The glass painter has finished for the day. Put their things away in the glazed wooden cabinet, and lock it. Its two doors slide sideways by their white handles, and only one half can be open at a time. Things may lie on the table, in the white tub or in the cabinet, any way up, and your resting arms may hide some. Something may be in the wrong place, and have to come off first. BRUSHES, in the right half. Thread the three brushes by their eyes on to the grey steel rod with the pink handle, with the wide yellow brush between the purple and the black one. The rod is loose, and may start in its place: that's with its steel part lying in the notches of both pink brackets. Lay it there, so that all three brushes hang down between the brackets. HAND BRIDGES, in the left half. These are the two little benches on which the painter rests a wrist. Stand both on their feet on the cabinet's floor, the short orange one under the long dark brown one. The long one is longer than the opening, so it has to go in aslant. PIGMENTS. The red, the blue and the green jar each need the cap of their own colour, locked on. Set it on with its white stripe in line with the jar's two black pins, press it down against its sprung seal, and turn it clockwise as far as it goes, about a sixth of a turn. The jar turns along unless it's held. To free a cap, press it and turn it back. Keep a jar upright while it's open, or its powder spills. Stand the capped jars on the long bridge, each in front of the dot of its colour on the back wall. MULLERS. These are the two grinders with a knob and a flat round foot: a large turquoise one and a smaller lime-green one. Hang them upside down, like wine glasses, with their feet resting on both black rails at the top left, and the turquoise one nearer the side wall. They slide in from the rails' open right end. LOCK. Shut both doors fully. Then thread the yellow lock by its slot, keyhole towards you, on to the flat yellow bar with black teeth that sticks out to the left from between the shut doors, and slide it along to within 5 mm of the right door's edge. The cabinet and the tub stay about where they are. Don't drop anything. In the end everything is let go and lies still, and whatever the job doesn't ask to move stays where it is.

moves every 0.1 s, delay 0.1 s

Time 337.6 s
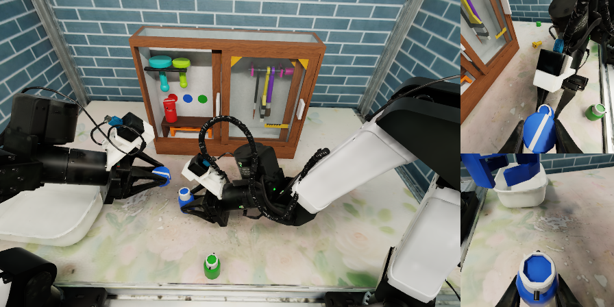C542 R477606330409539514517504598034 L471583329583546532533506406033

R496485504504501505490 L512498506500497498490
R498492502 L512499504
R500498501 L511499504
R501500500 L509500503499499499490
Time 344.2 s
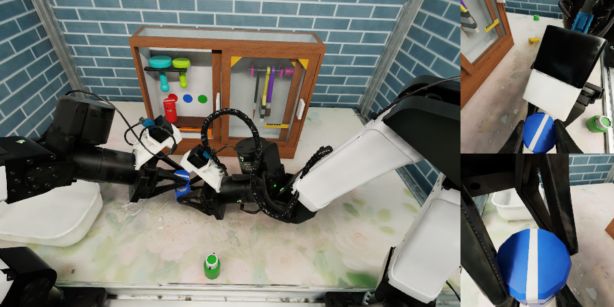C542 R475601332407534517518500598034 L479588331582550528533500406033

L500508500
L499507500
L499507500
L499507500
L499507500
R499498500 L499507500
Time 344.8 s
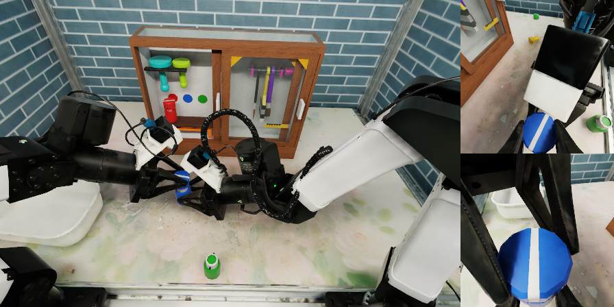C542 R476602332408534517518501598034 L479588331581551528533500406033

R498497500 L499506500
R498497500 L499504499
R498498500
hold
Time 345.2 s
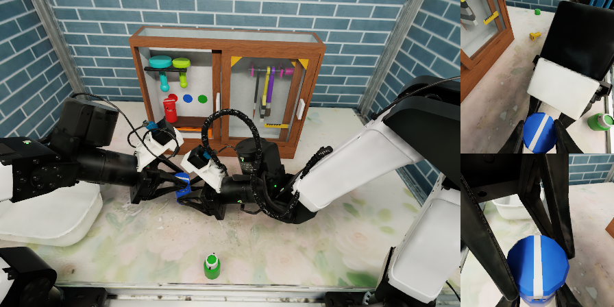C542 R476601332407533517518500598034 L479590332580553528534499406033

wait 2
L500499499501501498490
hold
L501500499502501497490
L501500499502501496490
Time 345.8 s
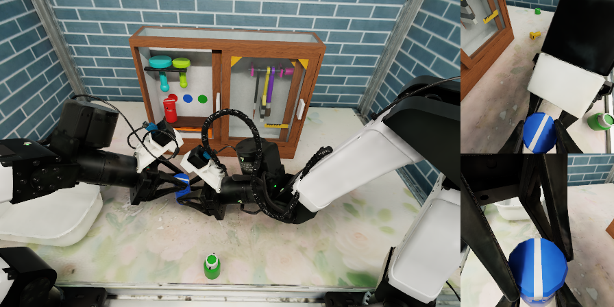C542 R475601332407533517518500598034 L479591331580553529534499406033

L501502499502502495490
L501505499502502496490
L501507499501502497490
L501509499
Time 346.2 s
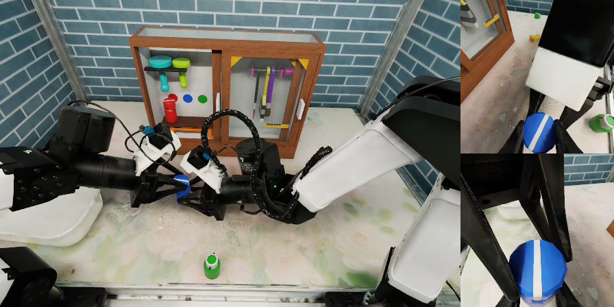C542 R475602332407534516518501598034 L479592331582549529534500406033

R500498502 L501508499
R500497502 L501508499
R499496501 L501507499
R499496501 L501506499
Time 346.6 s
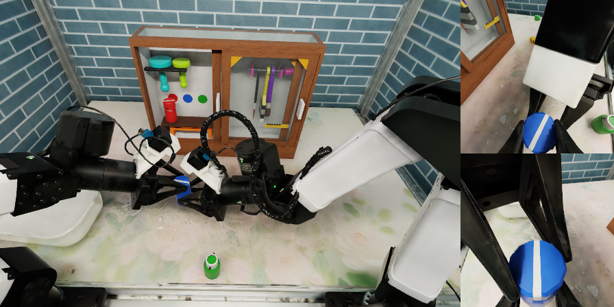C542 R476602332408535517518501598034 L479593332583547530534501406033

R499496500 L501506498
R499496500 L501506498
R499496500 L501506498
R499496500 L500505498
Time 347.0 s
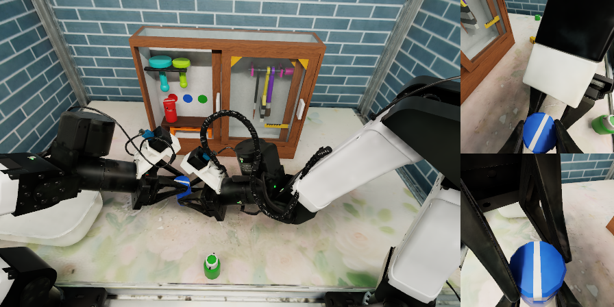C542 R476603332408535517519501598034 L479593332583547530534501406033

R498495500 L500504498
R498495500 L500503498
R498495500 L500504498
R498495500501498502490 L499504498
